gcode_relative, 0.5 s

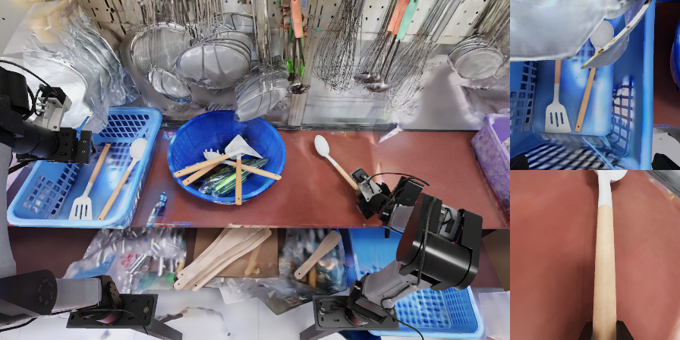R 345 -379 27, 76 22 -61, 51 -79 35, 17. L 276 359 306, 48 2 -87, 0 -100 -3, 92. Camera -119 -38 825, 56 -1 -83, 1 -100 2

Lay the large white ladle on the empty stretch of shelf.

T1 G91 G1 X0.6 Y1.7 Z4.0 A-0.2 B-0.5 C0.3 S0.0
